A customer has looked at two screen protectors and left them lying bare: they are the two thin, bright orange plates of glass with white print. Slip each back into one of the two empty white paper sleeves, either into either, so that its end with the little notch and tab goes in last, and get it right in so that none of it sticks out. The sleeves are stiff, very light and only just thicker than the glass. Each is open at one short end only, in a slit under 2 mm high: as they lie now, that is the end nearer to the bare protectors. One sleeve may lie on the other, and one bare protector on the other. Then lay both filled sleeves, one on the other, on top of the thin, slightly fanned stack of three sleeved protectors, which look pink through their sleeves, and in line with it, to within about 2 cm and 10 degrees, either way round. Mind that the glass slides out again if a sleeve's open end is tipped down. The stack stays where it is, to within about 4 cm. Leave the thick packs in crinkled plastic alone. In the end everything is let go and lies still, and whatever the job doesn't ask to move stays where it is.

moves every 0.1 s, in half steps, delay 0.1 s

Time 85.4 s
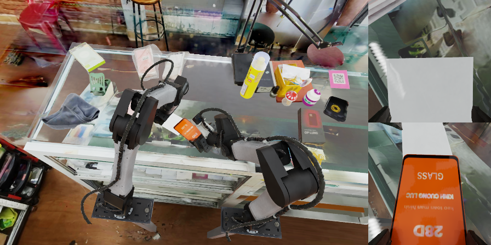C560 R516709352444568547567503575073 L476716383469593520556500583083

R459496541517480513500 L492550471480502499500
R464498535517482511500 L490552471480502501500
R474500526515486509500 L490550471480502501500
R481504519513490507500 L490550471480502501500
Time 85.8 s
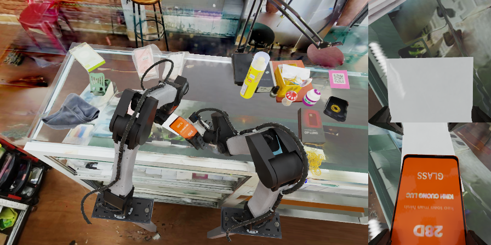C560 R511713357438564545562504579073 L476716383469593520556500583083

R487508513510492505500 L492552471480502499500
R489512511508494503500 L490552471480502499500
R494516502504494502500 L492552471480502499500
R500522494498496498500 L490550471480502501500
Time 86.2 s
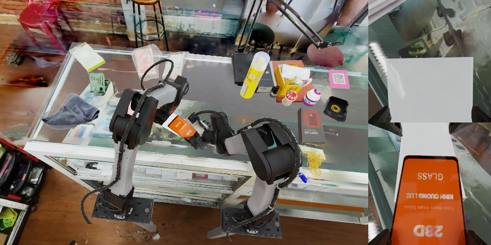C560 R510715359436562547560502580073 L476716383469593520556500583083

R503524486496496498506 L490550471480502501500
R509526481494498498506 L490552471480502501500
R514534475492500499500 L492550471480502499500
R518540471490502499500 L490552471480502499500
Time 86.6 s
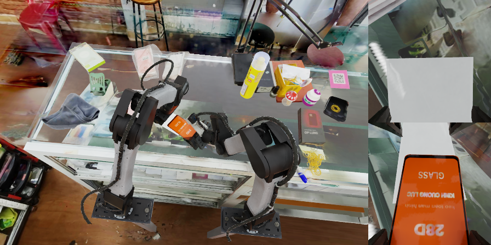C560 R509715359436560547560501580078 L476716383469593520556500583083

R520544469486502497495 L490552471480502499500
R520550465481502493495 L490550471480502501500
R518550465479500491491 L490550471480502501500
R518550467479500491494 L490552471480502501500
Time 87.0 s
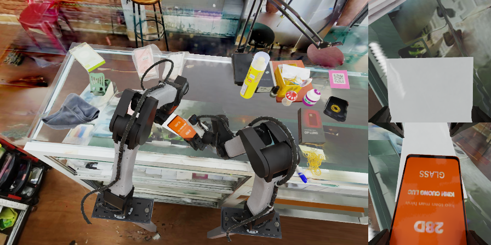C560 R509716358435558549560500580074 L476716383469593520556500583083

R520550469479500491495 L492550471480502499500
R520550467479502491495 L492552471480502499500
R518550467479500491505 L492552471480502499500
R518550467479500491490 L490552471480502501500
R520550467479500491490 L490550471480502501500
R518550467479500491490 L490550471480502501500
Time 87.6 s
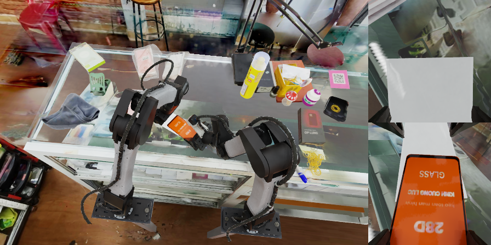C560 R509716358435558549560500580073 L476716383469593520556500583083

R518550467479500491490 L492552471480502499500
R518550467479500491490 L490552471480502499500
R516544471481500493490 L490552471480502499500
R514538475486500495490 L490552471480502501500
R511510481492500497490 L490550471480502501500
R511484489496500500490 L490550471480502501500
R528470474494504500490 L490552471480502499500
